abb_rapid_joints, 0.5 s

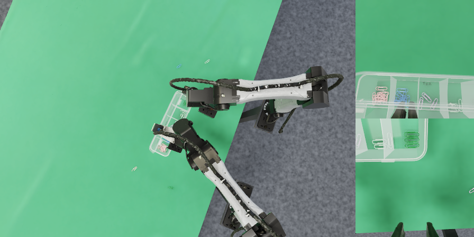R joints 22 95 78 -70 0 27, 288 -118 132, 5 2 -100, -9 -100 -2, 26. L joints -32 98 71 -27 -19 -24, 401 39 140, 64 -3 -77, -4 -100 1, 7. Camera 352 36 961, 3 -8 -100, -93 -36 0
T_ROB_R: MoveAbsJ [21.5,95.3,78.2,-69.9,0.1,26.7], vmax, fine, tool0;
T_ROB_R: g_MoveTo 25.7;
T_ROB_L: MoveAbsJ [-32.4,98.4,71.1,-26.7,-18.6,-24.1], vmax, fine, tool0;
T_ROB_L: g_MoveTo 6.8;

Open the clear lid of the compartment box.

T_ROB_R: MoveAbsJ [21.4,94.9,77.8,-69.9,0.9,27.1], vmax, fine, tool0;
T_ROB_R: g_MoveTo 25.0;
T_ROB_L: MoveAbsJ [-30.7,103.5,77.9,-27.7,-17.5,-21.5], vmax, fine, tool0;
T_ROB_L: g_MoveTo 5.7;
